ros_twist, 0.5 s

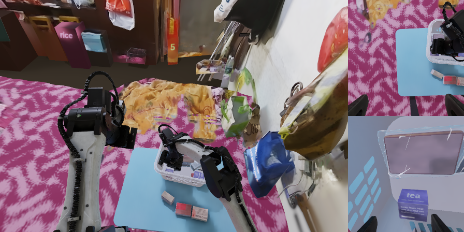R 368 106 65, 0 18 -98, -14 -97 -18, 65. L 277 269 403, 44 -2 -90, -3 -100 1, 94. Camera -81 64 934, 68 4 -73, 10 -99 3

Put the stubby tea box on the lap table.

right_twist: {linear: {x: -0.018, y: -0.012, z: -0.056}, angular: {x: -0.05, y: 0.11, z: 0.00}}
right_gripper: {position: 0.066}
left_twist: {linear: {x: 0.000, y: 0.000, z: 0.000}, angular: {x: 0.00, y: 0.00, z: 0.00}}
left_gripper: {position: 0.094}
